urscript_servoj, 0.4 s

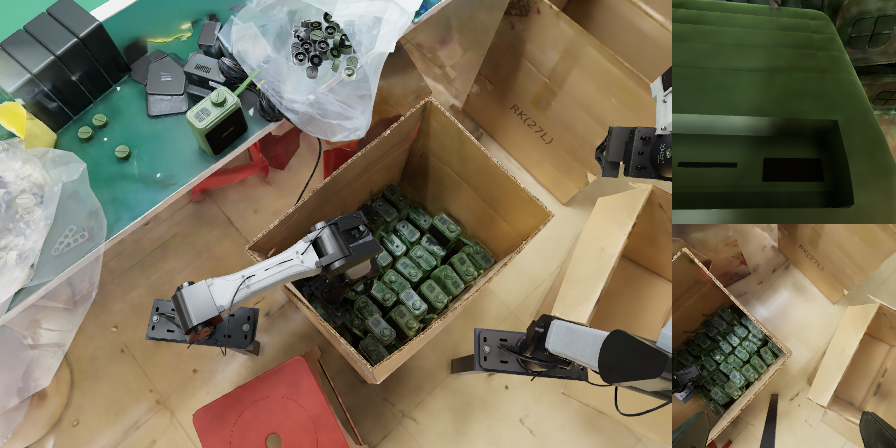R joints -12 76 99 -85 -5 -12, 267 -362 876, 47 -2 -88, 0 -100 2, 92. L joints -57 187 97 -26 8 -15, 105 107 191, -35 30 -89, -65 -76 1, 91. Camera -99 47 1487, 34 3 -94, 9 -100 0
servoj([-0.2167, 1.3279, 1.7239, -1.4856, -0.0885, -0.2066]) # right
rq_move(0) # right
servoj([-1.0029, 3.2616, 1.6850, -0.4534, 0.1372, -0.2614]) # left
rq_move(2) # left

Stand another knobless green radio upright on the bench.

servoj([-1.0192, 3.3018, 1.7123, -0.4360, 0.1379, -0.2860]) # left
rq_move(0) # left
